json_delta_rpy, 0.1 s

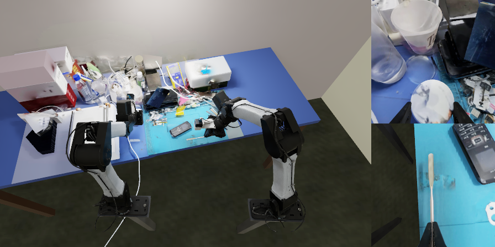R 320 -36 47, -11 52 -85, 98 18 -2, 3. L 434 318 56, 76 0 -65, 0 -100 0, 49. Camera -173 27 910, 54 4 -84, 3 -100 -2

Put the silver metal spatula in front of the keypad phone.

{"right": {"position": {"x": -1.5, "y": 10.4, "z": -0.8}, "rotation": {"roll": 0.0, "pitch": 0.1, "yaw": 0.5}, "grip": 0.00}, "left": {"position": {"x": -9.3, "y": -10.4, "z": -0.5}, "rotation": {"roll": 0.0, "pitch": 0.0, "yaw": -2.4}, "grip": 0.45}}
